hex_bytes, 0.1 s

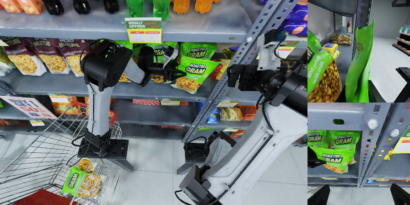R 287 333 316, 3 52 85, 100 -3 -2, 95. L 138 491 458, 99 0 -14, -14 -11 -98, 29. Camera 651, 0 86 51, 100 0 0

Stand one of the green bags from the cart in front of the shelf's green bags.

8008008008008008000007E57C982A80B80E819B86
